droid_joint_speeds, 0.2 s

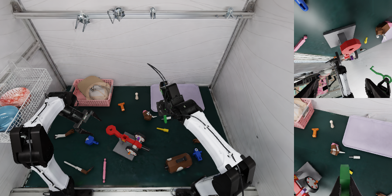R joints 32 81 84 -49 11 7, 354 -147 282, 67 17 -72, 26 -97 2, 12. L joints 5 102 86 -85 44 -42, 291 206 183, -11 -70 -70, 82 -46 33, 74. Camera -125 -61 900, 65 -1 -76, -1 -100 0

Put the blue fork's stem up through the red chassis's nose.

[-0.01, -0.03, -0.03, 0.01, 0.00, 0.00, 1.00, -0.10, -0.09, 0.02, 0.01, -0.32, 0.79, 0.18]
